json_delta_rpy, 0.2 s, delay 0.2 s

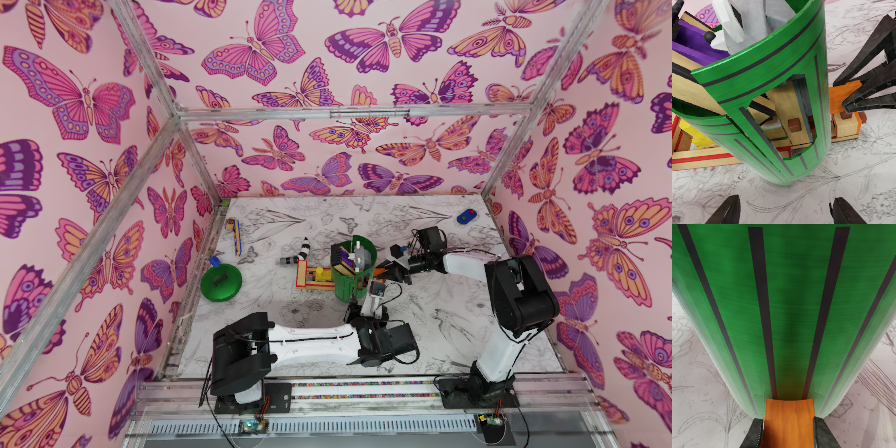R 327 -68 96, -1 93 -36, 100 1 -1, 28. L 212 2 145, 89 3 -46, -10 -96 -25, 55. Camera -105 73 888, 62 0 -78, -2 -100 -1

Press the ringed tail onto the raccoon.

{"right": {"position": {"x": -0.3, "y": 0.0, "z": -0.1}, "grip": 0.00}}
